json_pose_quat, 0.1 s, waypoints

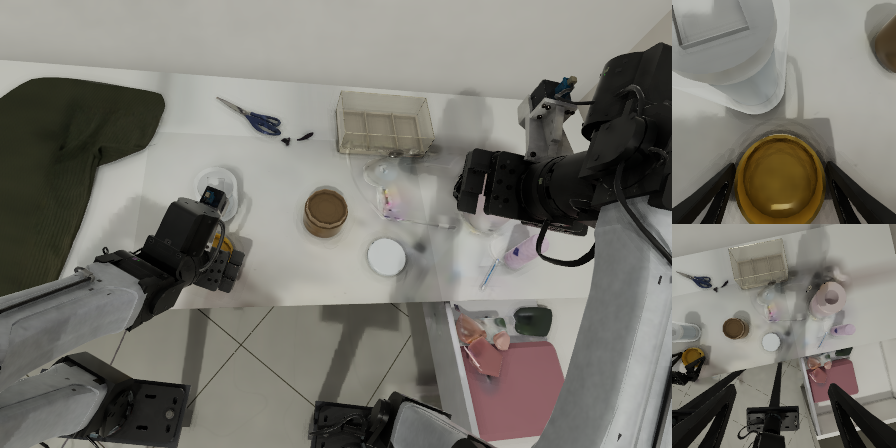R 271 -251 311, 44 -1 -90, -3 -100 -1, 95. L 258 117 20, 55 -12 -82, -22 -98 0, 91. Camera -5 -5 699, 46 -12 -88, 10 -98 18
{"right": {"position": [0.271, -0.251, 0.311], "rotation": [0.000, -0.974, 0.015, -0.224], "gripper": 0.095}, "left": {"position": [0.258, 0.117, 0.020], "rotation": [0.032, 0.949, -0.104, 0.296], "gripper": 0.091}}

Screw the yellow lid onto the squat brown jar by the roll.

{"left": {"position": [0.257, 0.117, 0.020], "rotation": [0.032, 0.949, -0.103, 0.296], "gripper": 0.085}}
